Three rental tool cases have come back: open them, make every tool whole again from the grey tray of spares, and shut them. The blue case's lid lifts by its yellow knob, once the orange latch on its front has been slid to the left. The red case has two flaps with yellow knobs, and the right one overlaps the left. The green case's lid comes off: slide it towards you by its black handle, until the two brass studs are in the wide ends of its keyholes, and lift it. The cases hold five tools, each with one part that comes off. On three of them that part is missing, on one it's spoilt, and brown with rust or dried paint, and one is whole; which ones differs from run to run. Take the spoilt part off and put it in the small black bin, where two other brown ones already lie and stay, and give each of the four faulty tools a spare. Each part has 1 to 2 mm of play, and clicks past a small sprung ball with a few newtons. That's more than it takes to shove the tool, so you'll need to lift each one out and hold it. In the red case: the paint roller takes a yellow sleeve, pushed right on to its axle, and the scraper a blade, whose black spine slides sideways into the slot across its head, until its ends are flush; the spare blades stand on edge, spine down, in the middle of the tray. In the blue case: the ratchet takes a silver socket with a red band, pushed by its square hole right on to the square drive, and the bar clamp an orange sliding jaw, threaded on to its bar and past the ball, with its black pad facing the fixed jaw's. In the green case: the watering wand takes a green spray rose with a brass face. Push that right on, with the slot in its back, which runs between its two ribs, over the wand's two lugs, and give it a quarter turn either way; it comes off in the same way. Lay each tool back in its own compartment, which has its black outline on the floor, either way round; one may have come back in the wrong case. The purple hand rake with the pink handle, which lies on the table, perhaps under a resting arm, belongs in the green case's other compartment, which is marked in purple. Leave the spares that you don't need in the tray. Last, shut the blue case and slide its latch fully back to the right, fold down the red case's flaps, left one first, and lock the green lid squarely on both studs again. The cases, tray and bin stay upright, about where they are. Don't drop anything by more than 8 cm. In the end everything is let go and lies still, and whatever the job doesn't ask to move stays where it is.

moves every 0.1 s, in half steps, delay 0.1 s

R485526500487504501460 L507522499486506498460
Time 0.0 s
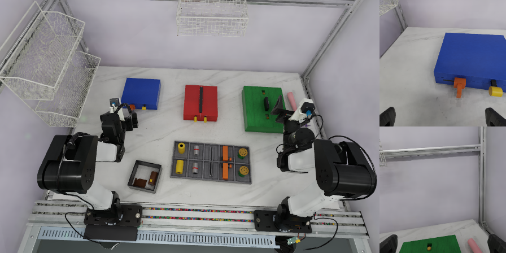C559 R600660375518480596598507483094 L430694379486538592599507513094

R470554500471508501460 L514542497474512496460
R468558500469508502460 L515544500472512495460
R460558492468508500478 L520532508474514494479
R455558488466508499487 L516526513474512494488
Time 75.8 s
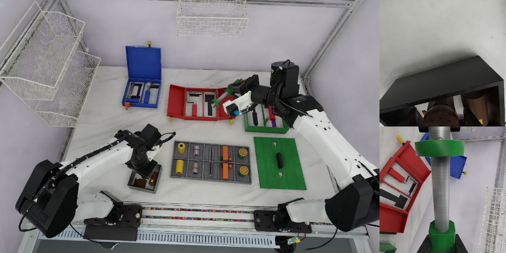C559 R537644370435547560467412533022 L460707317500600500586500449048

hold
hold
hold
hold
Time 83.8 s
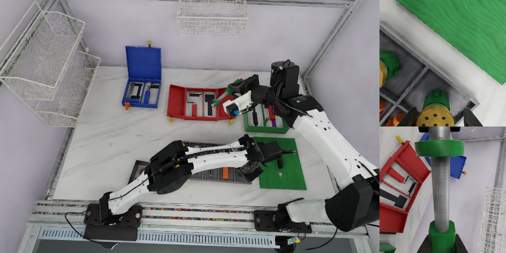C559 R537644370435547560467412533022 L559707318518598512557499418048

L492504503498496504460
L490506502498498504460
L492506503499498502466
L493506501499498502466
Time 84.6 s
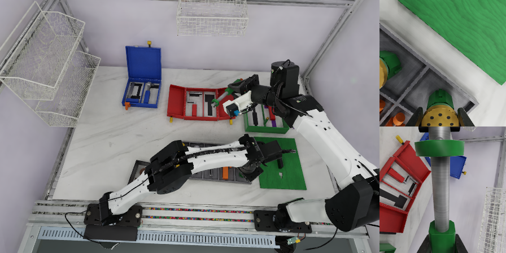C559 R537644370435547560467412533022 L559707318518598512558499419035

L493506501
L493506501
L493506501
L493506501
L493506501
L493506501
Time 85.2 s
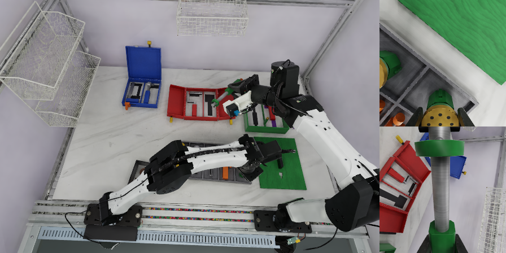C559 R537644370435547560467412533022 L559707318519598512558498419035

L493506501
L493506501
L493506501
L493504501
R499500497 L493490501502500501490
R499500497501500498490 L493478501503500499490
L493452501503500493490
L497426503505500489490
L502402510512496477490
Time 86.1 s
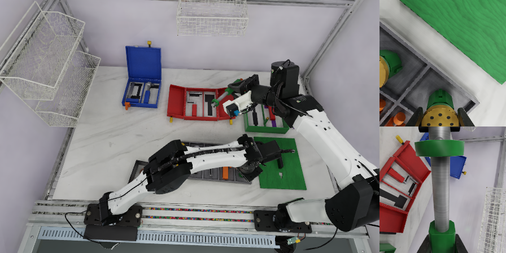C559 R537644370435547560467412533022 L557707318519598512559498419035

L515380515518494462490
L509360519527490446490
L504346526531486435490
L495348528532484433490
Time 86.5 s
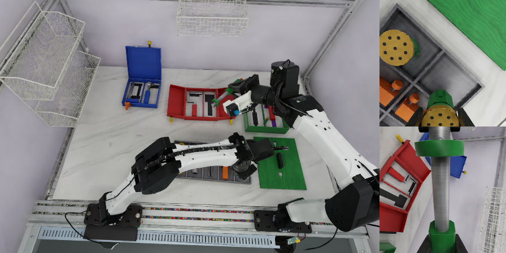C559 R537644370435547560467412533022 L551701318524596516561498421035

L496352531533484431490
L502364527531486437490
L496368524530488439490
L493366523530488439490
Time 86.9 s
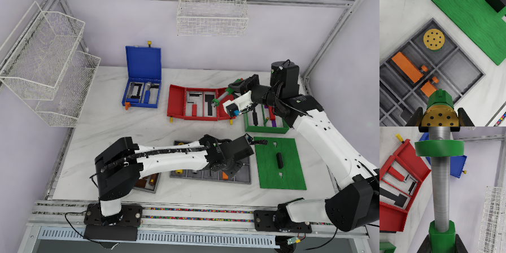C559 R537644371435547560466412533022 L542690320540587528566494425035

L492370520528488442490
L486362522529488441490
L486358522532488438490
L492372520527490444490
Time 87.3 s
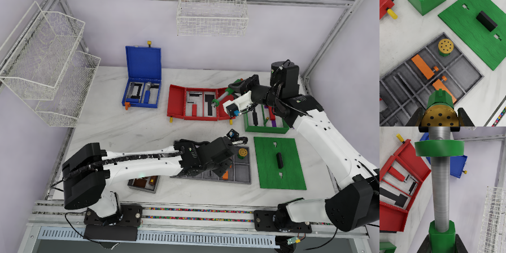C559 R537644370435547560466412533022 L535683321551578537569489428035

L489366521529488441490
L487358525531488435490
L493376521527490444490
L492366525529488441490
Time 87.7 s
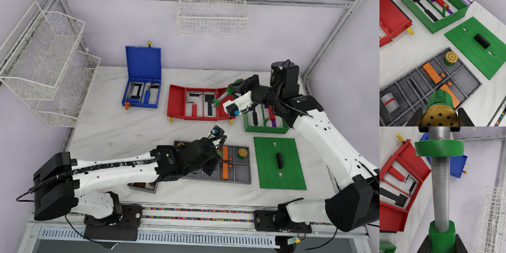C559 R537644370435547560466412533022 L526675324561563548571483431035

L493356527533488436490
L478356528535486430490
L474344532538484425490
L492356525533490436490
